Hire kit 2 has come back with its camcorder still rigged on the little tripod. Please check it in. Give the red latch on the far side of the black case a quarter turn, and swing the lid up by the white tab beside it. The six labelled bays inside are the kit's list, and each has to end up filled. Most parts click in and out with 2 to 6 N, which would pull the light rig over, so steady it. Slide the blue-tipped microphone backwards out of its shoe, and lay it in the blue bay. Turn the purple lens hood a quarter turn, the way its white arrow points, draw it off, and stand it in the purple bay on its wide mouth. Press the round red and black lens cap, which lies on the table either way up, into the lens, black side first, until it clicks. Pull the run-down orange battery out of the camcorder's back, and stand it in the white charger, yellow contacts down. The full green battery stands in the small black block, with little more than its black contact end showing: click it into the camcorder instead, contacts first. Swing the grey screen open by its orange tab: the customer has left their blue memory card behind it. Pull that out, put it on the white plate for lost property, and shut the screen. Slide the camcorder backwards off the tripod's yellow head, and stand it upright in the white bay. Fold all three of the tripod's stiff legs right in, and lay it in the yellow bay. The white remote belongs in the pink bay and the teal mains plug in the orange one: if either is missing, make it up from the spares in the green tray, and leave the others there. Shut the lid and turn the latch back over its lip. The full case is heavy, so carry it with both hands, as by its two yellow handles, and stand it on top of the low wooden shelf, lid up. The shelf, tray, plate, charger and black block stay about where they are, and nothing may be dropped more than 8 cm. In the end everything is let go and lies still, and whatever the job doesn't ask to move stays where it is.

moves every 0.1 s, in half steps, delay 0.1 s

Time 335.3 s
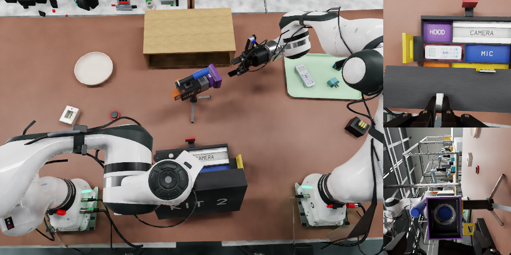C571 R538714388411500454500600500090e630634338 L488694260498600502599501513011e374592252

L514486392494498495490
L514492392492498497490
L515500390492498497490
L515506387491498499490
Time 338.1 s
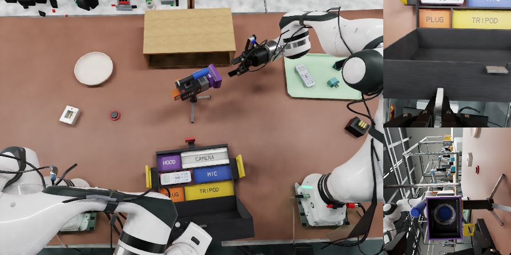C571 R538714388411500454500600500090e630634338 L494704217500600500599500514016e387593252

L499502492500502500514
L493506503
L494508508
L494508508
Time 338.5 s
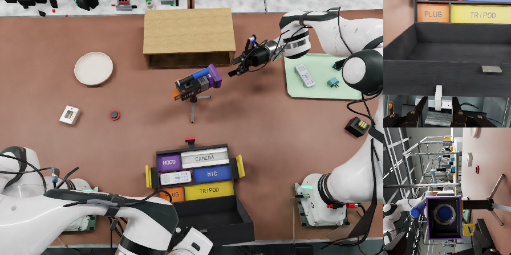C571 R538714388411500454500600500090e630634338 L494703214501600499599499513036e387593252

L494506508
L494504508
L494502508
L497500508
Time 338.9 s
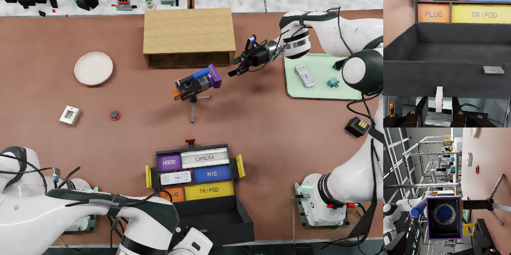C571 R538714388411500454500600500090e630634338 L494704215501600499599500513036e388593252

L498500506
L499498504
L498498503
L499496502
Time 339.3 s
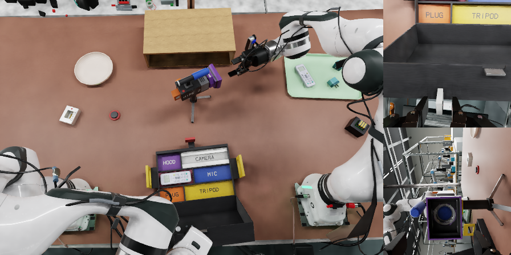C571 R538714388411500454500600500090e630634338 L494704215500600500599500513036e388593252

L499496502
L499496502
L499496502
L499496502
L499496502
L499496502
L499496502
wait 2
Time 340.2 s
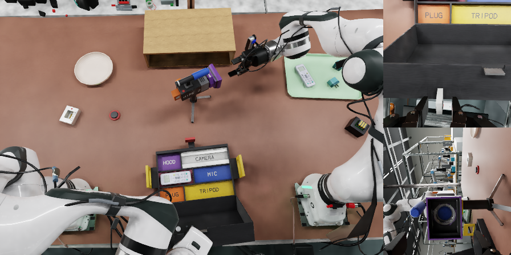C571 R538714388411500454500600500090e630634338 L494704215501600500599499513036e388593252

hold
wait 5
R481502489 L500476500
R462504480 L500452500
R444504472 L501434513503502502500
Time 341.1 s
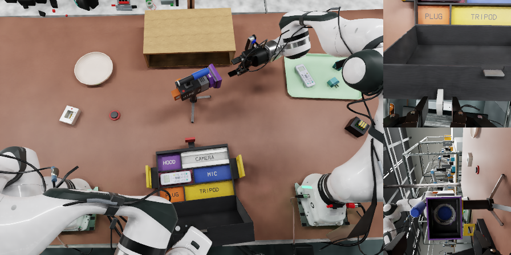C571 R538714388411500454500600500090e629634338 L494703216501600500599499513036e387593252

R432508464501498498500 L502422524505506506500
R428508460 L507440549512512511500
R430508460 L513464571518518516500
R445504467 L517488572519518514500
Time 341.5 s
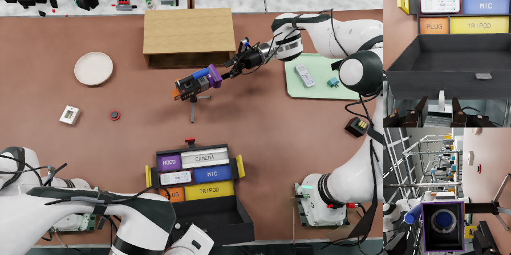C571 R529715384412500453500600500090e627633337 L493694221499600505600500509036e383593251

R453504469 L522502575520520517500
R458502472 L526510578520520520500
R466500475 L528514567518518520500
R477500481 L533514571518520520515
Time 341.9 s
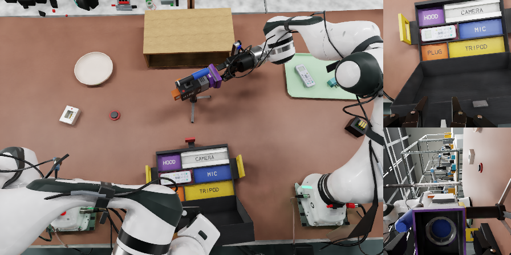C571 R521715380412500453500600499090e623633337 L493692236494598519600507498036e386593252

R486500485 L535514575518522523515
R494500488 L534514566516518522513
R497498490 L533514571516518522500
R497498490 L534514576518520523500
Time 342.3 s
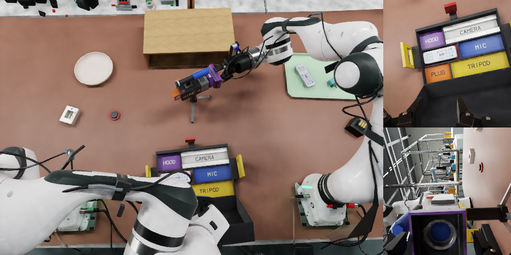C571 R520715380412500453500600499090e623633337 L495693246489595528598515490051e391594255

R497498490 L533514568516518522500
R499498492503500500460 L533514568516516522500
R499498494503500500460 L534514566515516523500
R500500497502500501460 L534514576519518526500
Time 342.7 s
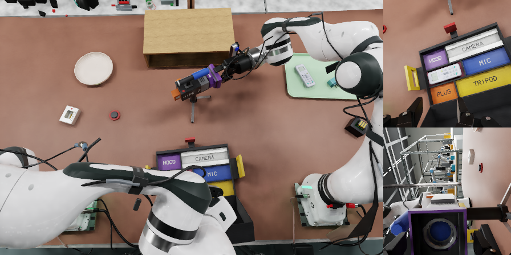C571 R520715379412500453500600500082e623632336 L497693258483591539595525483051e397595257

R500500500502500501460 L535516585519520528500
R500500500500500500460 L535518572517516524500
R500500500500500500460 L535520575516516526500
R500500500500500500460 L534520579517516527500
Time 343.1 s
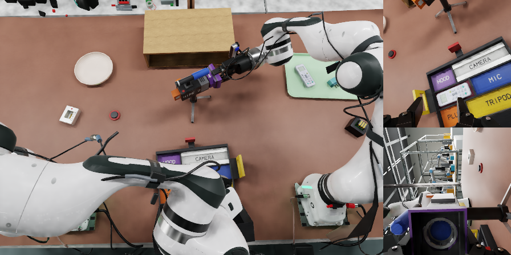C571 R520715379411501454501600501069e623632336 L498693270477584550590537478051e403597259

L533518571516514526500
L533518573516514526500
L536518577516516529500
L534518569516514526500
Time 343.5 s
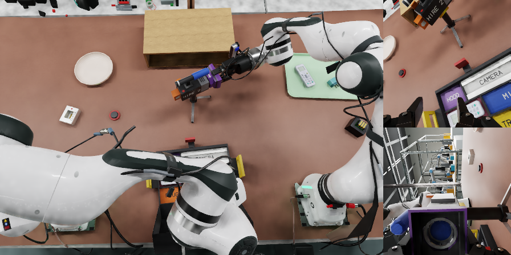C571 R520715379411501454501600501069e623632336 L500693283472576559583550474051e409600262

L535520572517514527500
L536522577518514530500
L534520566517512527500
L535522572516512529500
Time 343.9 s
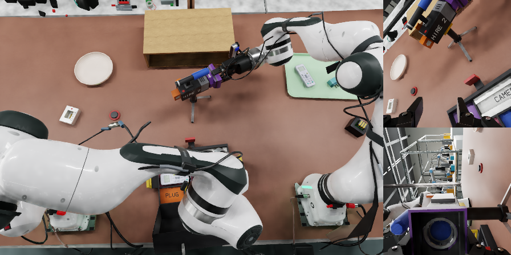C571 R520715379411501454501600501069e623632336 L502693295468567567574562473051e415603264

L535522575518512530500
L534520566516512529500
L534522569518510530500
L535520575518510533500
